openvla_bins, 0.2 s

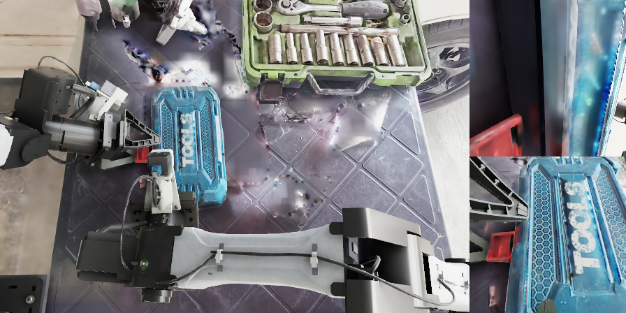R -112 45 641, -6 -59 81, 100 -3 6, 0. L -169 -16 695, 82 15 56, 57 -32 -75, 92. Camera 704, 5 -35 -94

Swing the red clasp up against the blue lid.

128 128 128 128 128 127 0 129 127 126 127 128 128 254
